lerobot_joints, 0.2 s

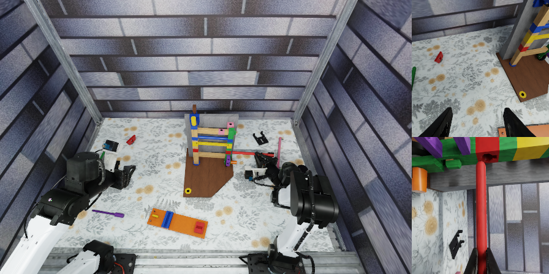R joints -11 101 24 69 -37 -91, 404 -282 117, 89 43 -11, 14 -2 99, 11. L joints -17 46 55 -43 1 1, 258 226 262, 79 -25 -57, -30 -95 0, 60. Camera -122 -53 875, 64 0 -77, 0 -100 0
{"right_j1.pos": -11.1, "right_j2.pos": 100.7, "right_j3.pos": 24.2, "right_j4.pos": 69.1, "right_j5.pos": -36.8, "right_j6.pos": -90.5, "right_grip.pos": 12, "left_j1.pos": -16.6, "left_j2.pos": 45.6, "left_j3.pos": 54.6, "left_j4.pos": -43.2, "left_j5.pos": 0.6, "left_j6.pos": 0.7, "left_grip.pos": 64}

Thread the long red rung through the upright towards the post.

{"right_j1.pos": -11.2, "right_j2.pos": 100.0, "right_j3.pos": 24.4, "right_j4.pos": 69.6, "right_j5.pos": -36.3, "right_j6.pos": -90.7, "right_grip.pos": 0, "left_j1.pos": -16.6, "left_j2.pos": 45.6, "left_j3.pos": 54.6, "left_j4.pos": -43.2, "left_j5.pos": 0.6, "left_j6.pos": 0.7, "left_grip.pos": 65}
